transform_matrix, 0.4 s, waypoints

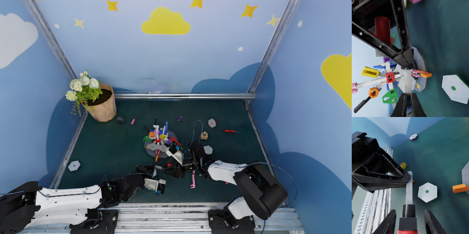R 194 -10 118, -2 93 -37, 88 -16 -45, 36. L 194 51 125, 75 -48 -45, -42 17 -89, 8. Camera -122 -54 889, 63 0 -77, 0 -100 0
right matrix: 0.477 0.879 -0.018 0.194 0.336 -0.163 0.928 -0.010 0.812 -0.449 -0.373 0.118; gripper: 0.036
left matrix: -0.508 -0.418 0.753 0.194 -0.858 0.171 -0.484 0.051 0.074 -0.892 -0.446 0.125; gripper: 0.008

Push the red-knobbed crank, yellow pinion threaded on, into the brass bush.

right matrix: 0.478 0.878 -0.019 0.192 0.341 -0.166 0.925 -0.011 0.809 -0.449 -0.379 0.118; gripper: 0.000
left matrix: -0.509 -0.418 0.752 0.194 -0.857 0.170 -0.486 0.052 0.075 -0.892 -0.445 0.125; gripper: 0.000
